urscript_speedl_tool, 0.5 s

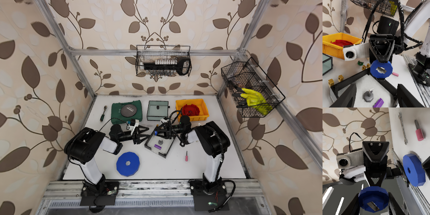R -28 730 399, -99 0 -15, 5 96 -28, 41. L -84 735 399, 98 1 19, 18 -29 -94, 61. Camera 885, 0 78 63, 100 0 0

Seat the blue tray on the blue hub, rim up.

speedl(in_tool([0.110, -0.025, 0.060, -0.20, 0.42, 0.01]), a=5) # right
rq_move(174) # right
speedl(in_tool([0.012, 0.019, 0.009, 0.19, -0.22, -0.40]), a=5) # left
rq_move(89) # left
